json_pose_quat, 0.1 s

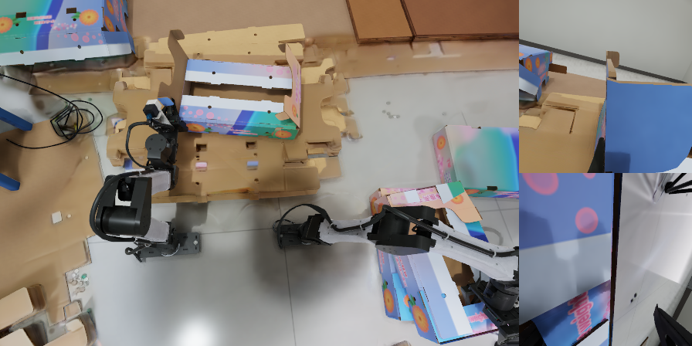R -286 -617 205, -63 -5 -78, -77 -8 63, 91. L 406 179 233, 99 -10 13, -14 -96 26, 3. Camera -151 -29 1017, 36 -6 -93, -8 -100 3
{"right": {"position": [-0.286, -0.617, 0.205], "rotation": [0.243, 0.698, -0.633, -0.231], "gripper": 0.091}, "left": {"position": [0.406, 0.179, 0.233], "rotation": [0.138, 0.656, 0.052, 0.741], "gripper": 0.003}}

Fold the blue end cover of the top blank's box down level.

{"right": {"position": [-0.280, -0.615, 0.209], "rotation": [0.251, 0.698, -0.630, -0.231], "gripper": 0.092}, "left": {"position": [0.406, 0.181, 0.235], "rotation": [0.132, 0.655, 0.056, 0.742], "gripper": 0.000}}
